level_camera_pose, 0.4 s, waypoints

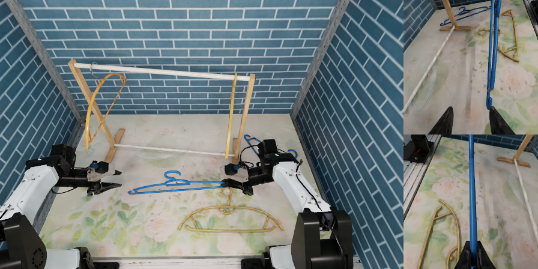R 83 699 375, -84 54 5, -4 -16 99, 7. L -286 693 387, 82 51 25, 17 19 -97, 42. Camera 881, 1 76 65, 100 -1 0
R521675344416554505496484599007 L429673347582551525517519403042

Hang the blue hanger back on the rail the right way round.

R521675344416554505496484599000 L432678343587547513507515401042
